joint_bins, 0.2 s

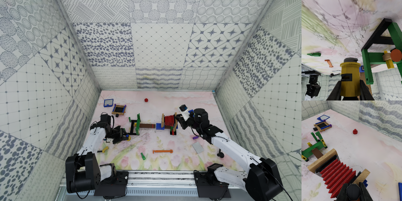R joints 22 69 43 -5 -16 -10, 330 -112 197, 65 58 -50, 67 -74 0, 17. L joints 8 73 44 -54 36 -94, 226 232 105, 16 -60 -79, 98 18 6, 27. Camera -95 65 906, 62 1 -78, 1 -100 0

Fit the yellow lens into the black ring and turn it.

128 128 128 128 128 128 0 127 120 143 112 138 180 0
